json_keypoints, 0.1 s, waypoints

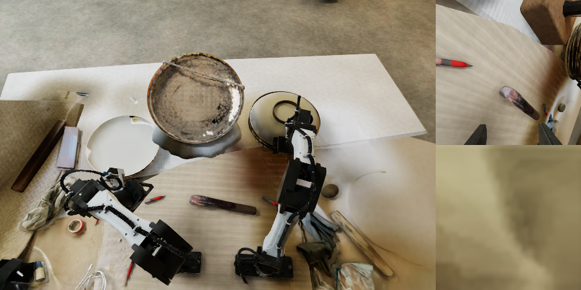R 436 -265 78, 26 -3 -96, -4 -100 2, 87. L 189 251 187, 55 -41 -72, 45 -58 68, 45. Camera -102 7 986, 52 1 -85, 5 -100 1
{"right": {"points": [404.2, -261.8, 193.7, 437.9, -211.3, 77.1, 433.5, -318.6, 78.8]}, "left": {"points": [122.5, 300.4, 273.7, 203.3, 231.7, 208.9, 174.3, 269.6, 165.0]}}

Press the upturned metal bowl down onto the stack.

{"right": {"points": [425.5, -260.6, 196.5, 463.2, -215.9, 78.6, 456.7, -323.9, 85.3]}, "left": {"points": [123.2, 299.8, 274.2, 203.7, 230.9, 209.2, 174.6, 269.3, 165.2]}}
